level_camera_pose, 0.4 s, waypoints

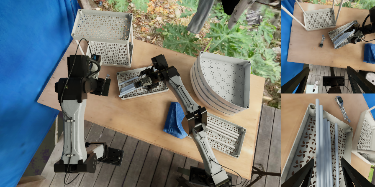R 13 978 415, -63 77 10, -38 -42 82, 67. L -179 723 298, 9 90 42, 98 1 -22, 92. Camera 1021, 1 94 33, 100 -1 0
R503744354437577510462458582067 L455681324509590542598501478092

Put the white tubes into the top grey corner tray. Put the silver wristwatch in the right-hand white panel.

R517730341437576517474459588073
